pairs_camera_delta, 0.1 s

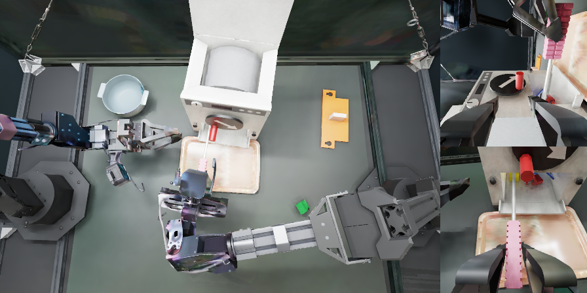R -47 68 624, 13 -60 79, 99 15 -5, 18. L -105 -28 584, 100 -3 -1, 1 20 98, 39. Camera 703, -1 -22 -98

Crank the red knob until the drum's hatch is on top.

R: position x=-2 y=+11 z=+3 rotation rx=+0.1 ry=+0.2 rz=-0.1 grip=-18 | L: rotation rx=+0.1 ry=+0.0 rz=+0.0 grip=+1
